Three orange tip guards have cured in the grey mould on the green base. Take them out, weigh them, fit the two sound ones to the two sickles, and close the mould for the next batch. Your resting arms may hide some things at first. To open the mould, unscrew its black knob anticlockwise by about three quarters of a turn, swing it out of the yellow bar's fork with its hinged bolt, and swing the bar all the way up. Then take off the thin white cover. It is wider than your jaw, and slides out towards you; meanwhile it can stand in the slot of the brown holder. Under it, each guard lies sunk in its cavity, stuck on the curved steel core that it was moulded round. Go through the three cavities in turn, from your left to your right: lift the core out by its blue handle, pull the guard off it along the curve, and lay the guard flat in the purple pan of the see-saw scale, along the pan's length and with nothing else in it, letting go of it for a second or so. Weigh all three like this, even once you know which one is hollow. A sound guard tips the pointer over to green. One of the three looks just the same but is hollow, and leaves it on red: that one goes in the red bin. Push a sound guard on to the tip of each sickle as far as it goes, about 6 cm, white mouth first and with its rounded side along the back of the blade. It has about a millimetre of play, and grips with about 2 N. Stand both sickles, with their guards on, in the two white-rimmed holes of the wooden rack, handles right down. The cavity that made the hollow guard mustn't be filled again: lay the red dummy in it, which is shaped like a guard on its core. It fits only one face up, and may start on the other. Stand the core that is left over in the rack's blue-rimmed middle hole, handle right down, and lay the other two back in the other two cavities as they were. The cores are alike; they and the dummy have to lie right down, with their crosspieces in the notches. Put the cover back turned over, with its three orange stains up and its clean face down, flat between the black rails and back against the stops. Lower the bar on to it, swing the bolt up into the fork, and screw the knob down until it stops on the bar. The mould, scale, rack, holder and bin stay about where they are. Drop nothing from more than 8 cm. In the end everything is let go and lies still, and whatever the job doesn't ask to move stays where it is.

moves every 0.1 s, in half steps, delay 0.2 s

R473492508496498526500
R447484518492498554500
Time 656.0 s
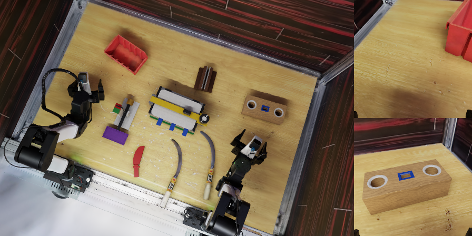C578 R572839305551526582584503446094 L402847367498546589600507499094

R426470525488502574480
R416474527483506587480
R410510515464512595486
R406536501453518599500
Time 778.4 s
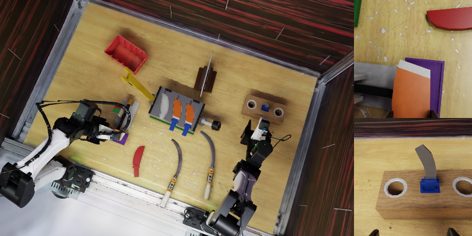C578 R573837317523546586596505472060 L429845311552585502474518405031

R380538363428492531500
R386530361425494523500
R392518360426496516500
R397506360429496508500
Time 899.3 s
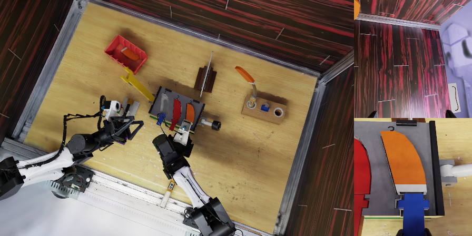C578 R503842310531566568592497461018 L462780310588466534462408506059

R499492507505502502490
R498496505
R498496505
R498496505
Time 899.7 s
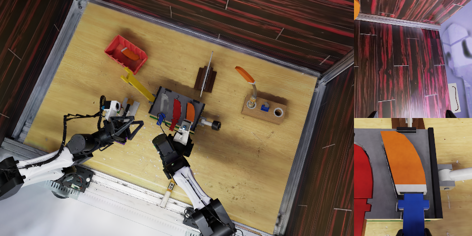C578 R503841311532565569592497461018 L462780310588466534462408506059

R498498505
hold
hold
hold
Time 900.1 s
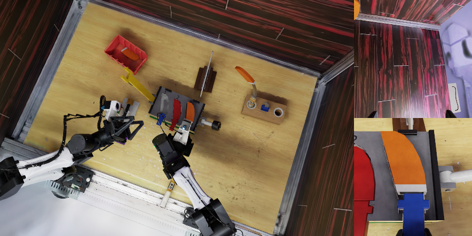C578 R503840312531564570592498461018 L462780310588466534462408506059

hold
hold
R466492487497470497490 L486518498522506514500
R434484475494442496490 L471536494545512530500
R406476462494416492490 L461554487563518542500
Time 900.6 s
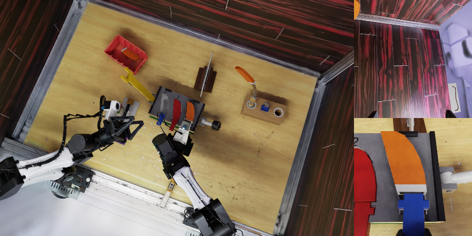C578 R503840312531564571592499461018 L462780310588466534463407505059

R391482453492402488490 L464564470574528546500
R385490451490396483490 L473574460579536548511
R382496448490392478490 L473582455582540549511
R378498446490390478490 L469580452586542544508
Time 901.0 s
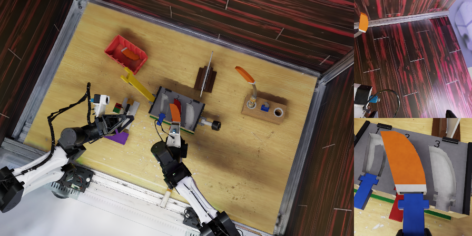C578 R491833308507563578600497493018 L454785313593473525478405478061

R375496443492388477490 L467582451588542539500
R373492439494388481490 L466584454589540536500
R368484437494388483490 L462584456588540534500
R401488451495416489490 L459580459590538534500
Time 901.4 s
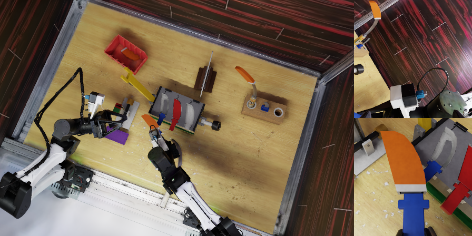C578 R476832302478567571591487540018 L448795312599488505493418443071

R435502464495444494490 L459572464589538532500
R468520473493466494490 L460566465588542530500
R481524478491478495490 L457576469586544535500
R483522481492482497490 L454586471590550538500
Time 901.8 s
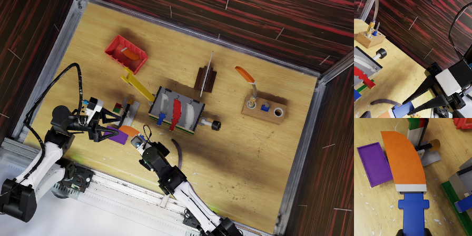C578 R464827297459567561572483568018 L442804310600505492496447415071

R484520483493484499490 L448590469598558541500
R485516487494488501490 L444592468609568542500
R489510490496492500490 L440596470619574545500
R495504494 L446580468602570539500
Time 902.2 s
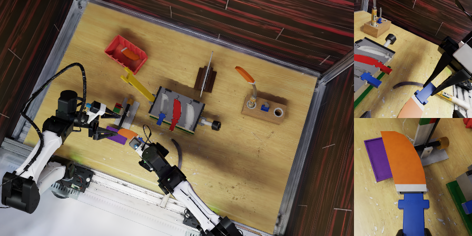C578 R462829296456569557567483572018 L440812312597520486493469405071

R498502496 L452562462581562533500
L459544459559554524500
L468526459535540515500
L479512463515526509500
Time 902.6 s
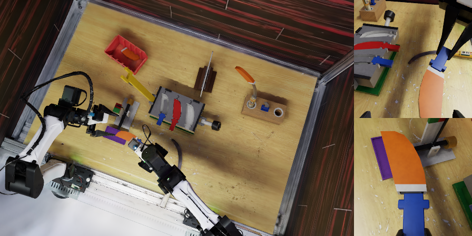C578 R462830295455570555565484574018 L436821313590541481478504402071

L489502470502514504500
L493496479495508502500
L497494484489504501500
L498492486487502501500
